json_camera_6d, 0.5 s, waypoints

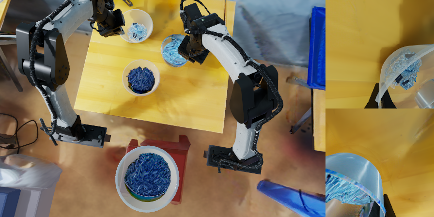R 103 -197 840, -9 13 99, 85 52 1, 5. L -165 -307 858, 32 7 94, 91 -30 -28, 4. Camera 849, 2 -17 -98
{"right": {"position": [0.103, -0.197, 0.840], "rotation": [0.510, -0.845, 0.163, 0.855, 0.519, 0.012], "gripper": 0.005}, "left": {"position": [-0.165, -0.307, 0.858], "rotation": [-0.265, -0.950, 0.165, 0.910, -0.303, -0.284], "gripper": 0.004}}

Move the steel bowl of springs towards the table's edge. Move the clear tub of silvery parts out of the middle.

{"right": {"position": [0.104, -0.199, 0.823], "rotation": [0.503, -0.850, 0.159, 0.859, 0.511, 0.015], "gripper": 0.000}, "left": {"position": [-0.164, -0.303, 0.843], "rotation": [-0.260, -0.950, 0.175, 0.906, -0.302, -0.297], "gripper": 0.000}}
